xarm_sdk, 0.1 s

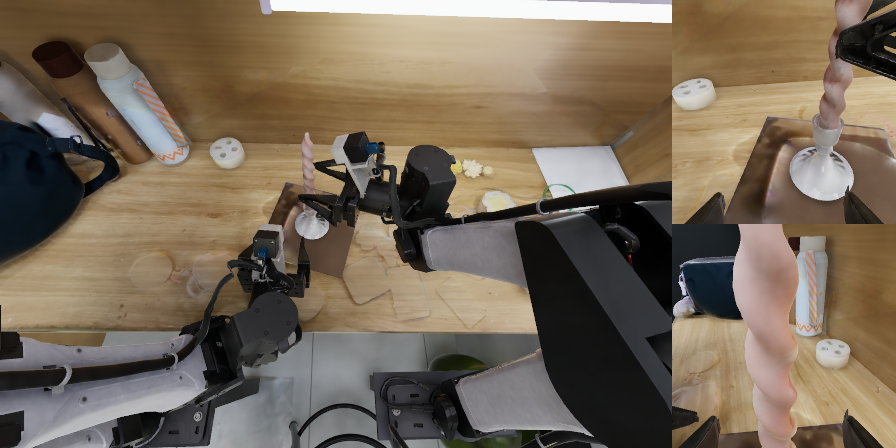R 344 -25 166, 34 94 -7, 94 -34 -3, 68. L 265 34 95, 97 -8 -22, -9 -100 -2, 68. Camera 63 -48 547, 47 -3 -88, -2 -100 2
right.set_servo_cartesian([344.4, -25.0, 165.5, -154.9, -85.4, 44.9])
right.set_gripper_position(629)
left.set_servo_cartesian([264.6, 33.8, 95.1, -173.5, -77.4, -11.4])
left.set_gripper_position(629)

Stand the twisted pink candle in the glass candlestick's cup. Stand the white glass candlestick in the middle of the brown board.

right.set_servo_cartesian([334.8, -51.4, 176.6, -157.9, -85.7, 48.1])
right.set_gripper_position(635)
left.set_servo_cartesian([264.9, 34.0, 95.2, -173.4, -77.4, -11.4])
left.set_gripper_position(635)
